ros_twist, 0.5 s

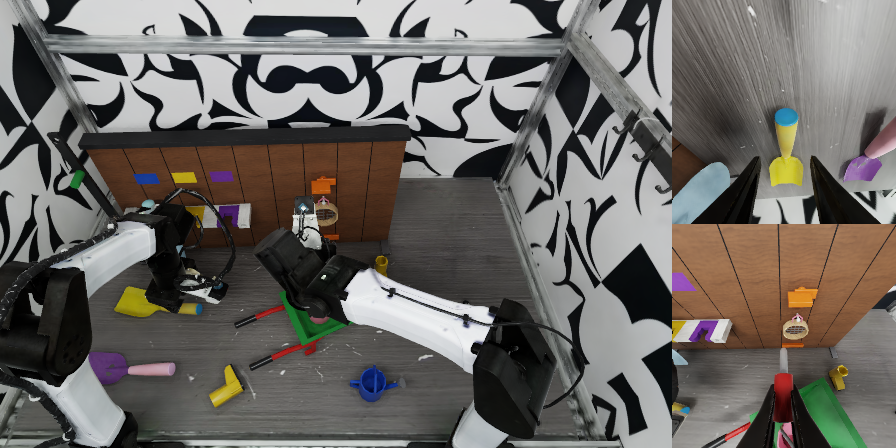R 339 -17 238, 86 3 -51, 4 -100 0, 16. L 311 272 66, 1 9 -100, -99 17 1, 54. Camera -127 -58 870, 63 -2 -78, 0 -100 2

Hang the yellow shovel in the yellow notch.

right_twist: {linear: {x: 0.000, y: 0.000, z: 0.000}, angular: {x: 0.00, y: 0.00, z: 0.00}}
right_gripper: {position: 0.002}
left_twist: {linear: {x: -0.006, y: 0.005, z: -0.057}, angular: {x: -0.04, y: -0.06, z: -0.01}}
left_gripper: {position: 0.054}
